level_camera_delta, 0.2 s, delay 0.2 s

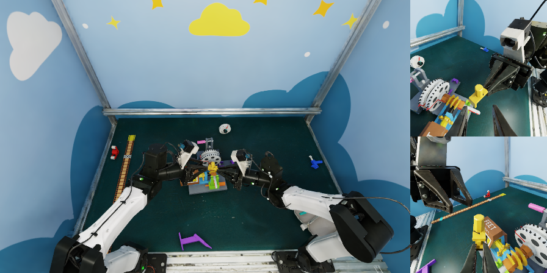R 69 696 395, -95 12 29, 31 22 93, 9. L -2 657 392, 87 32 37, 45 -22 -86, 30. Camera 906, 1 78 63, 100 -2 0

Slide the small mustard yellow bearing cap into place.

R500500500500500500491 L519505512500499502499
